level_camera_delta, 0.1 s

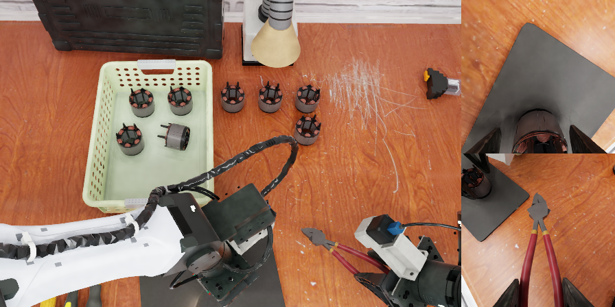R 217 646 157, -56 74 38, 60 5 80, 41. L 0 703 165, 19 98 4, 65 -9 -76, 70. Camera 732, 1 88 48, 100 -2 0

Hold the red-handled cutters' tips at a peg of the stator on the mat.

R499480506510482501494 L517493514523497480500
